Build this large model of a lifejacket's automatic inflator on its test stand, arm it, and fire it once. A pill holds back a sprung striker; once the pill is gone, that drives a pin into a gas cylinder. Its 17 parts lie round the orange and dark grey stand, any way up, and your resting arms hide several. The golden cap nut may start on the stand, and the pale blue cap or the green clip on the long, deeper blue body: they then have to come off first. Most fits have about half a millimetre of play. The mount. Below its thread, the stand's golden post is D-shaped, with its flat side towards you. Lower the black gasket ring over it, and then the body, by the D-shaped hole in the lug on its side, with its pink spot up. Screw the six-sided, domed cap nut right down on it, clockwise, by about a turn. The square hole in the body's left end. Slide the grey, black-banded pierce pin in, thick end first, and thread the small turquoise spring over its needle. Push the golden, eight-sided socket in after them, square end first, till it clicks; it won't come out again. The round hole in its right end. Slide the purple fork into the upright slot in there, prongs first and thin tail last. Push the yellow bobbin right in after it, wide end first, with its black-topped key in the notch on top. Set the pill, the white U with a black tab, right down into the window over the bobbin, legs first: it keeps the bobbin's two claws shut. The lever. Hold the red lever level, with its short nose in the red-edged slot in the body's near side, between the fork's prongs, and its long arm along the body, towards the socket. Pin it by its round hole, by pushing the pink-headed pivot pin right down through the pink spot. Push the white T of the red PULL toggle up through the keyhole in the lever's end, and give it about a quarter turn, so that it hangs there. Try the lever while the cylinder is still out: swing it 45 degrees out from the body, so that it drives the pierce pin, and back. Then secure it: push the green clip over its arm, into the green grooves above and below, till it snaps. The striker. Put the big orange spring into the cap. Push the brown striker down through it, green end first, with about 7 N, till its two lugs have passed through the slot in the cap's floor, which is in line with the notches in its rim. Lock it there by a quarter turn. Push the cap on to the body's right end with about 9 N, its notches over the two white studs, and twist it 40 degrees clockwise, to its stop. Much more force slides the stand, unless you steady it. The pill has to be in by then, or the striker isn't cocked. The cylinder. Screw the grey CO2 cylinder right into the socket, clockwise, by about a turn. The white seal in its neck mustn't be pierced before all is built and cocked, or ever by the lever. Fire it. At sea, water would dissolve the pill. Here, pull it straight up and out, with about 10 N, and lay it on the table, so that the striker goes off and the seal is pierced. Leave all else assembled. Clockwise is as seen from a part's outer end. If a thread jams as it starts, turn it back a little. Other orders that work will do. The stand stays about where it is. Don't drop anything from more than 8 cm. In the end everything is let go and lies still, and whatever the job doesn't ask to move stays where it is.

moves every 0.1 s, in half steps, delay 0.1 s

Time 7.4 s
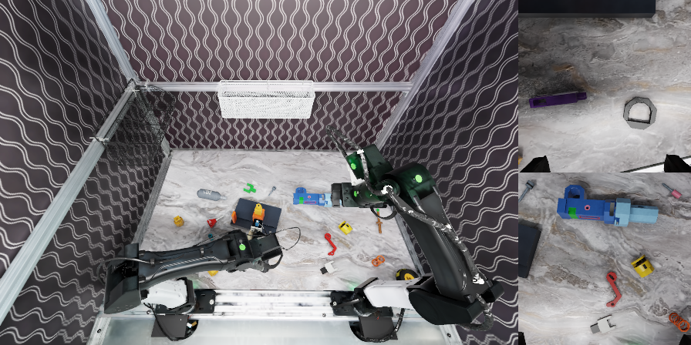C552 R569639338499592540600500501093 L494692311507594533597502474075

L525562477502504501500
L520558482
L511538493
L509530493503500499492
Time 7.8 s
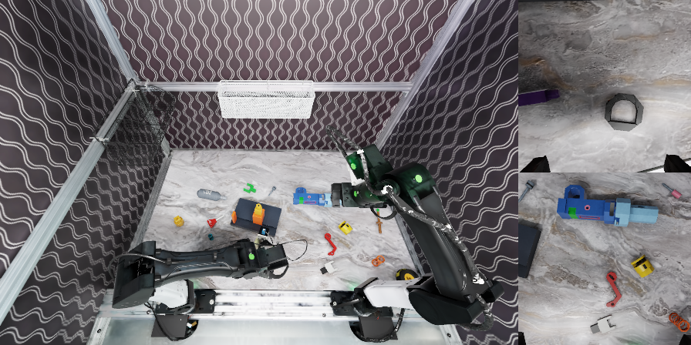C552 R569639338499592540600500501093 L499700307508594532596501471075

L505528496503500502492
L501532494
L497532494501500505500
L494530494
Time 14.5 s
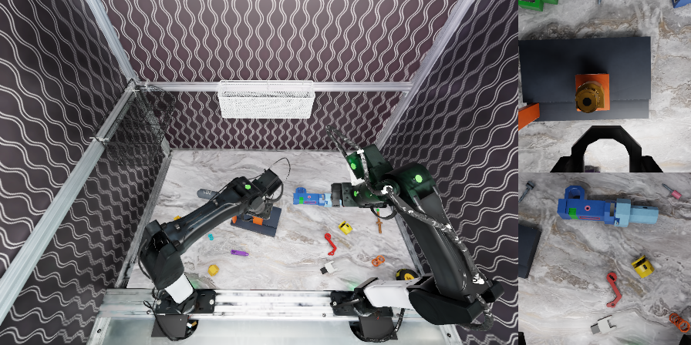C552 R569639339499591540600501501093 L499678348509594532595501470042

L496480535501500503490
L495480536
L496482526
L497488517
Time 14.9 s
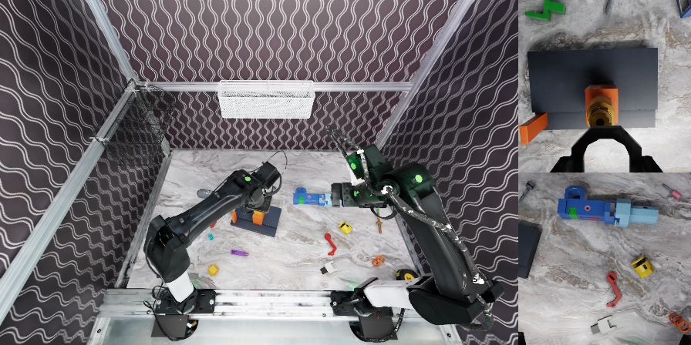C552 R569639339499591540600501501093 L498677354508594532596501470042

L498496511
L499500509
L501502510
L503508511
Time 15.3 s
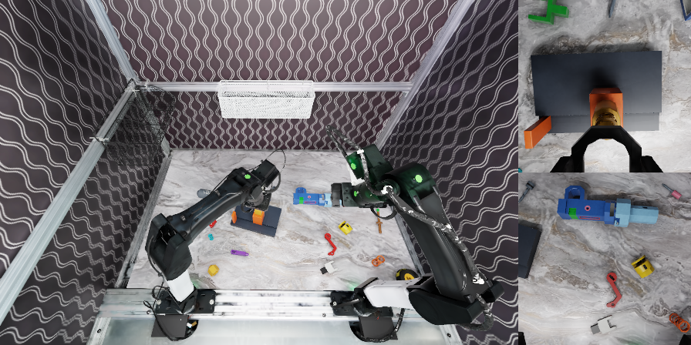C552 R569639339499591540600501501093 L498678355508595531595502470042

L503510511
L502508508
L501500505
L502496504
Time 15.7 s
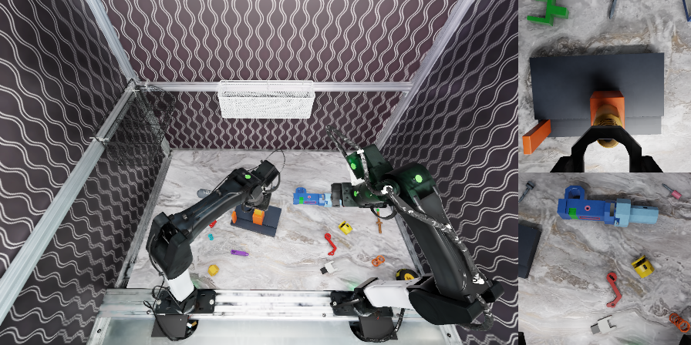C552 R569639339499591540600501501093 L498680356508595531595502470042

L501496503
L501496503
hold
hold
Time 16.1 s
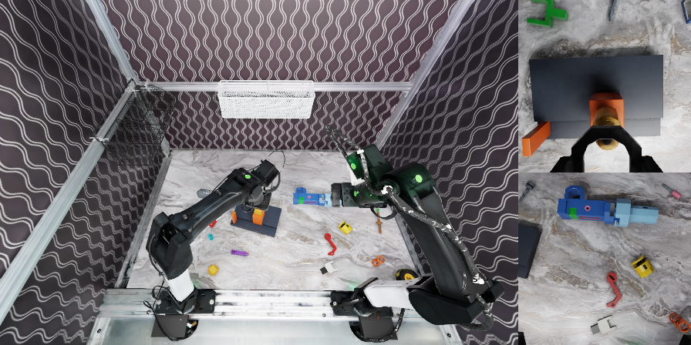C552 R569639339499591540600501501093 L498679356509594532595502470042

hold
L500504500501498498490
L500510500
L500510500
L502508501
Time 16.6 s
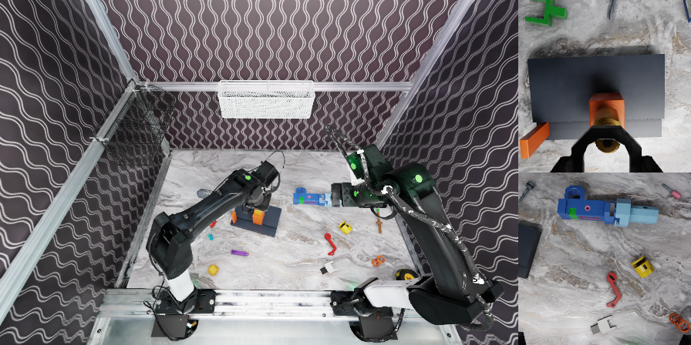C552 R569639339499591540600501501093 L498682356508595531595502470042

L503508502
L502506501
L502506501
L503506502
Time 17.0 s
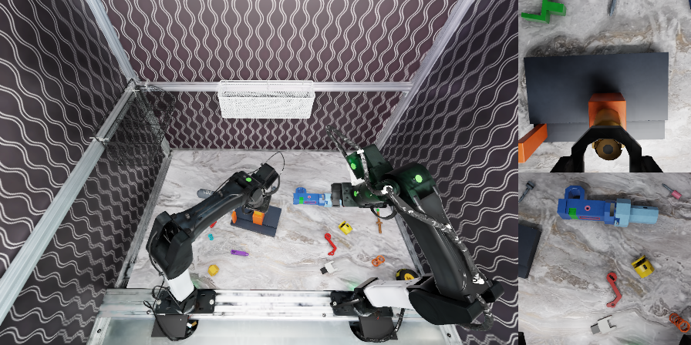C552 R569639339499591540600501501093 L498684356508595531595502470042

L502504501
L503506499
L503506499
L503504499
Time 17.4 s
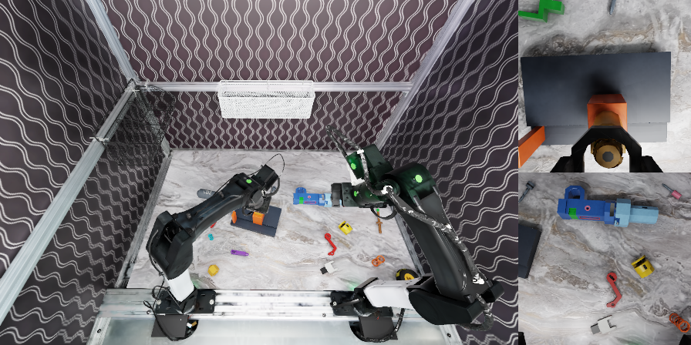C552 R569639339499591540600501501093 L498686356508595531595502470042

L503504502
L503506502
L504506500
L503508499
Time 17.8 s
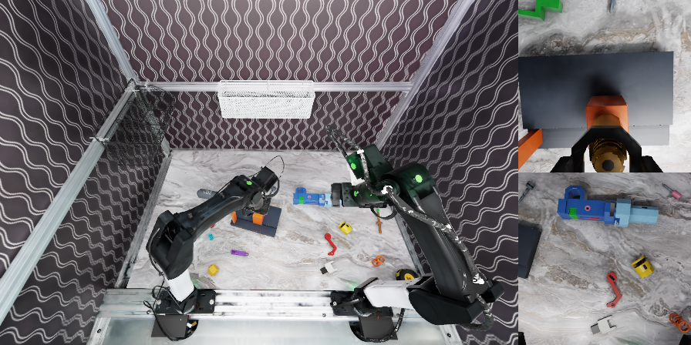C552 R569639339499591540600501501093 L498689356508595531595502470042

L504506500
L504504500
hold
L503496502
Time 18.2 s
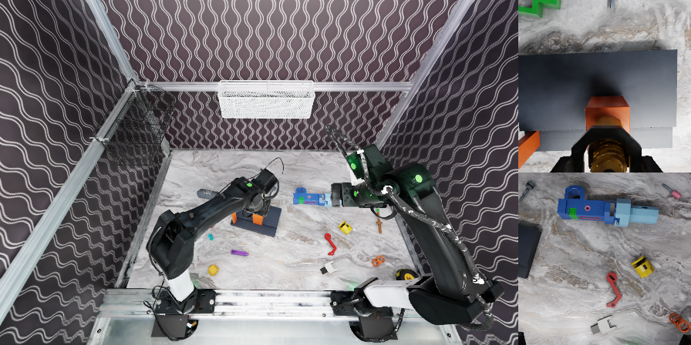C552 R569639339499591540600501501093 L498690356508595532595502470042

L502496501
hold
hold
hold
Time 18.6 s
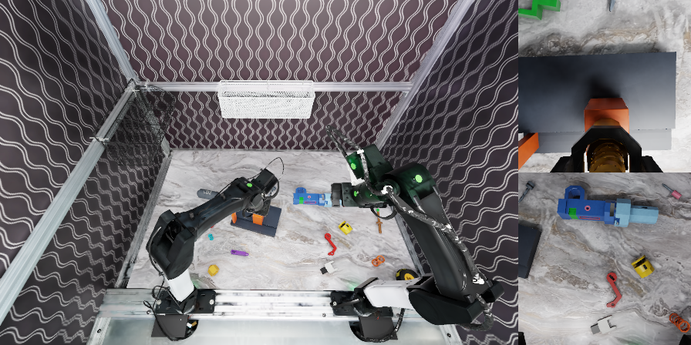C552 R569639339499591540600501501093 L498690356509594532596501470042

L500496500
L500496500
L498496499
hold
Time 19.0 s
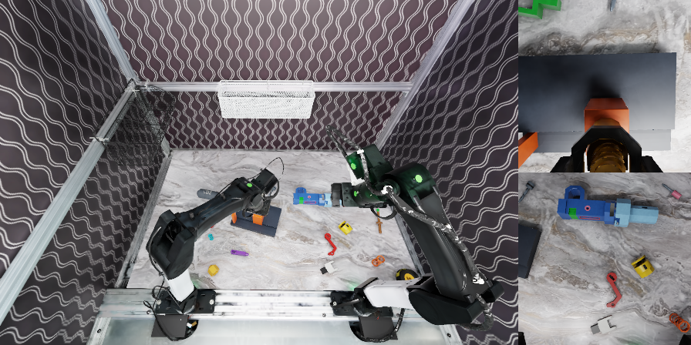C552 R569639339499591540600501501093 L498690356509594532596501471042

hold
L500494500
L500494500
L500494500
L500496500
hold
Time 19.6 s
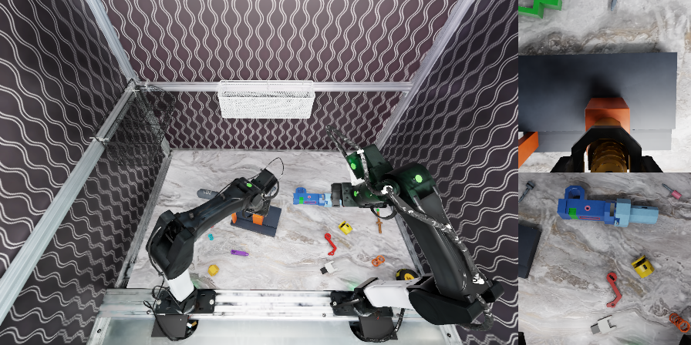C552 R569639339499591540600501501093 L498690356509594532596501471042

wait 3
L502506501
L502512501501502503490
L504514500
L504516500
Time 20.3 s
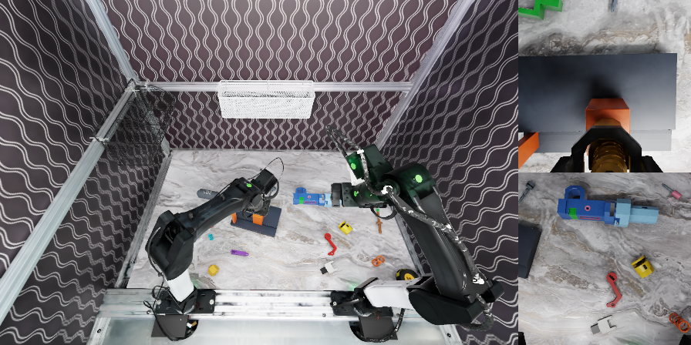C552 R569639339499591540600501501093 L498690356508594533596501471042

L505516503
L502522504
L501526503
L502528501
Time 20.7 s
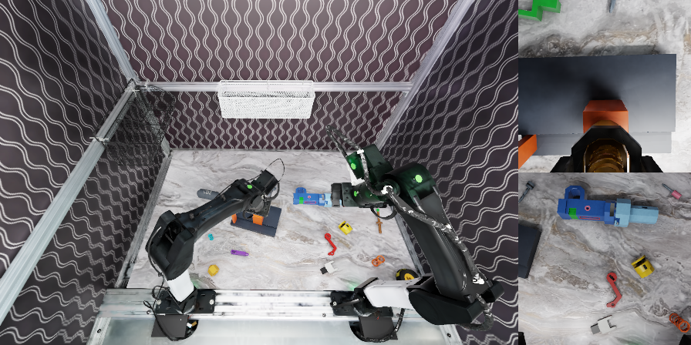C552 R569639339499591540600501501093 L498691356509594533596502471042

L502528501
L502530501
L502530501
L501532503
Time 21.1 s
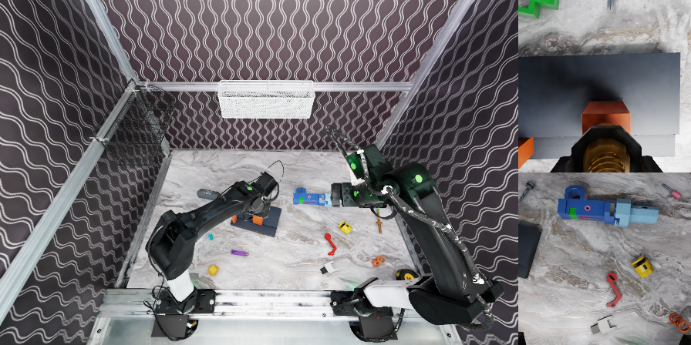C552 R569639339499591540600501501093 L498693356509594534596501471042

L501532503497500501490
L500532504
L498532503
L499532502
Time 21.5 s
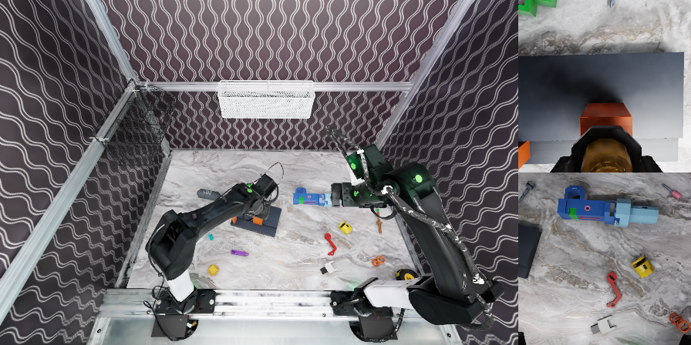C552 R569639339499591540600501501093 L498696356509593534596501471042

L499528502
L499524502
L499520502
L500520500
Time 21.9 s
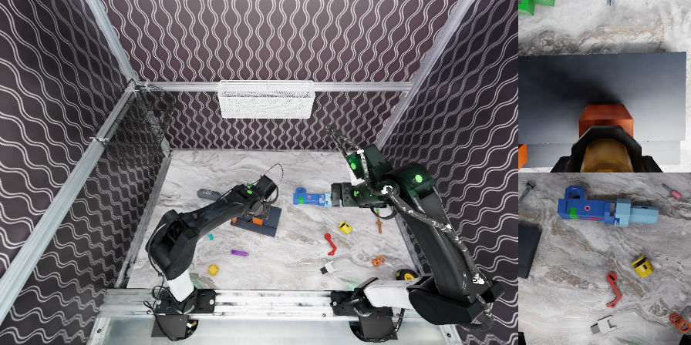C552 R569639339499591540600501501093 L498697356510593535596501471042

L500520500
L500520500
L500520500
L500518500
L500510500
hold
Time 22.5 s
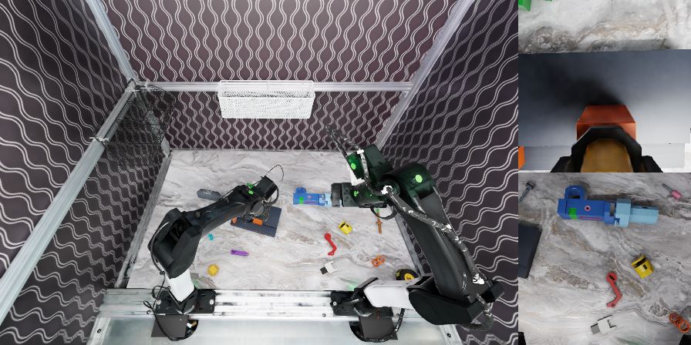C552 R569639339499591540600501501093 L498699356509594533596502471042

hold
hold
R499522518498484499500 L501500498498500499522
R499542534497470498500 L501500498500500500522
R495560548495456497494 L500500500500500500520
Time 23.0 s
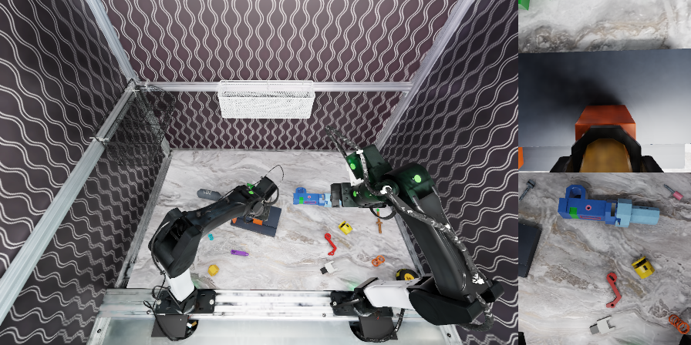C552 R570642340499592538600499506093 L498699356509594533596501471062

R490562557497448501494
R481560561501440503493
R479562564500438504500
R477564567498436503494
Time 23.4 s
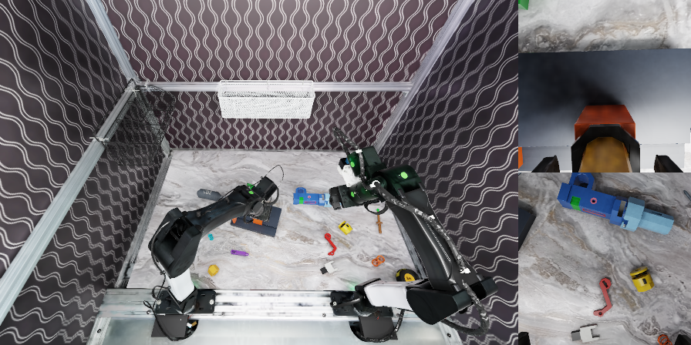C552 R570651346493594534597499524087 L498699356509594533596501471062

R477566567498436503500
R476568565498436503494
R479568560498436503500
R480568558498436503495
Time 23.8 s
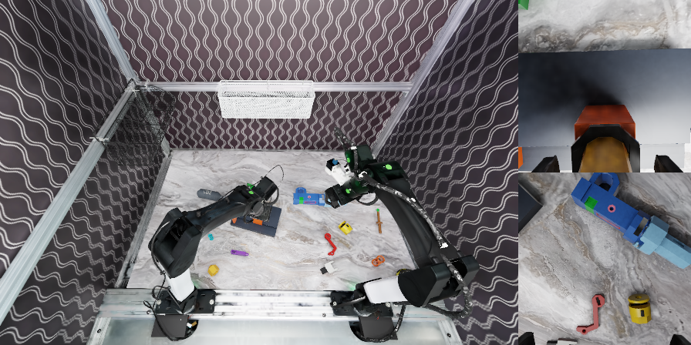C552 R569662356484595527587500550081 L498699356509594533596501471062

R483570557498436503500
R484572555497438505494
R486574552495438504495
R484570551494440506494
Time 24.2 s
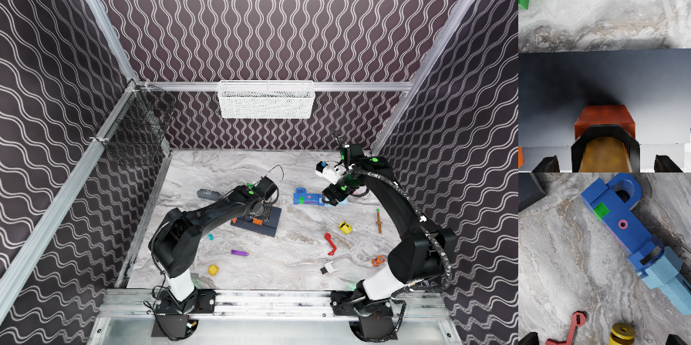C552 R567676365478596517567502574075 L498699356509594533596501471062

R485564554497440505500
R485556556499440506494
R487556553498440508500
R491536532498456508500
